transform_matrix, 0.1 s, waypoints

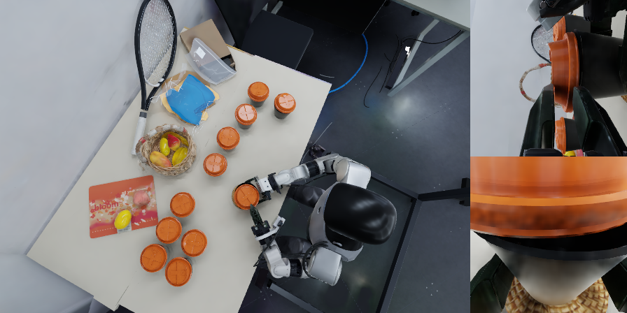R 275 26 37, 67 72 -19, 73 -69 -2, 68. L 236 59 107, 73 -69 0, 0 -1 -100, 14. Camera 277 126 955, 11 -24 -96, -91 -41 0
right matrix: 0.144 0.726 0.673 0.275 0.120 -0.687 0.716 0.026 0.982 -0.023 -0.186 0.037; gripper: 0.068
left matrix: -0.686 0.000 0.727 0.236 -0.727 -0.006 -0.686 0.059 0.005 -1.000 0.004 0.107; gripper: 0.014

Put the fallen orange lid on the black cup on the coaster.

right matrix: 0.153 0.731 0.665 0.273 0.123 -0.681 0.721 0.028 0.981 -0.029 -0.194 0.038; gripper: 0.059
left matrix: -0.695 0.028 0.718 0.237 -0.719 -0.024 -0.695 0.055 -0.002 -0.999 0.037 0.112; gripper: 0.000
